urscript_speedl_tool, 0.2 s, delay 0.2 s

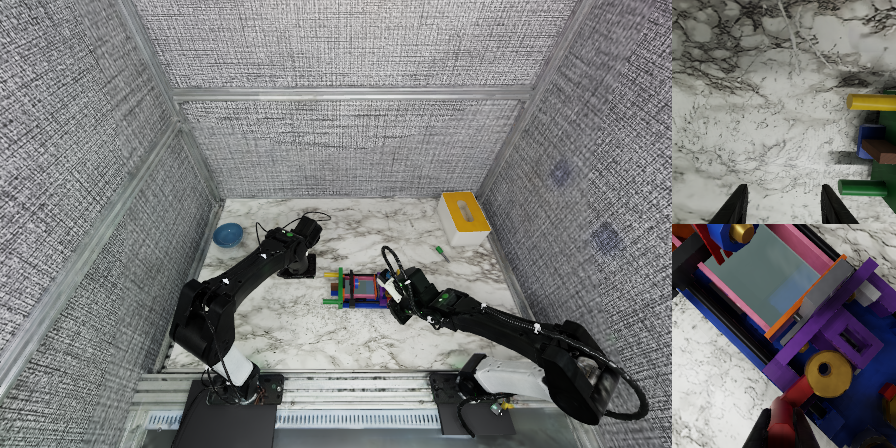R 166 825 361, -35 85 40, 74 0 67, 14. L -115 767 437, -1 97 24, 100 1 1, 43. Camera 897, -1 77 64, 100 1 0

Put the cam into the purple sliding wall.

speedl(in_tool([0.001, 0.001, 0.001, 0.00, 0.00, 0.00]), a=5) # right
rq_move(255) # right
speedl(in_tool([0.000, 0.000, 0.000, 0.00, 0.00, 0.00]), a=5) # left
rq_move(135) # left
